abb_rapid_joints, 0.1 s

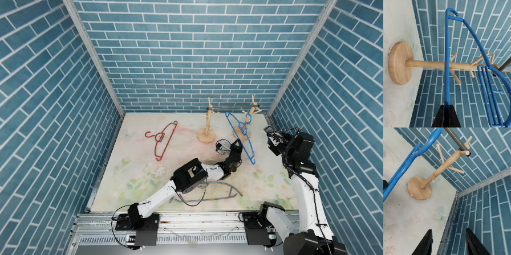R joints -17 52 49 -22 -15 -53, 320 -356 285, 91 -1 -42, 30 -69 66, 37. L joints -63 152 105 52 -41 -92, 399 -237 127, 92 -38 5, -1 10 100, 7. Camera -124 65 892, 63 -2 -77, -2 -100 2
T_ROB_R: MoveAbsJ [-16.8,52.1,49.4,-22.4,-15.1,-53.3], vmax, fine, tool0;
T_ROB_R: g_MoveTo 37.4;
T_ROB_L: MoveAbsJ [-62.8,151.7,104.8,51.5,-40.6,-91.9], vmax, fine, tool0;
T_ROB_L: g_MoveTo 6.8;

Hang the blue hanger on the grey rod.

T_ROB_R: MoveAbsJ [-17.0,51.3,48.3,-22.2,-15.9,-51.9], vmax, fine, tool0;
T_ROB_R: g_MoveTo 37.6;
T_ROB_L: MoveAbsJ [-61.1,154.0,109.4,56.1,-35.1,-93.9], vmax, fine, tool0;
T_ROB_L: g_MoveTo 0.0;
